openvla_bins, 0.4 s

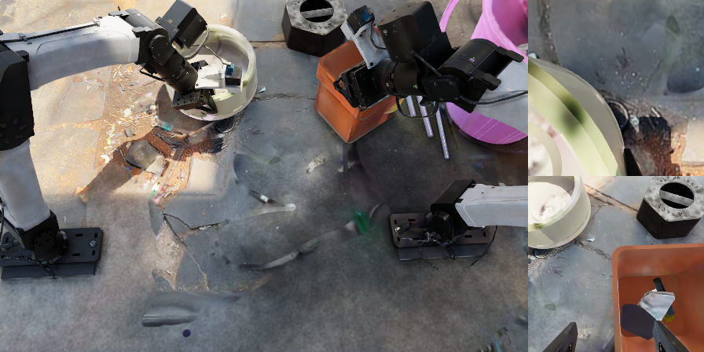R 165 -185 710, -39 -22 90, 83 -51 23, 63. L -112 -152 830, 44 38 81, -9 92 -38, 14. Camera 781, 1 -40 -92

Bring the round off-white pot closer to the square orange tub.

128 128 128 128 128 128 168 128 129 128 128 129 128 0
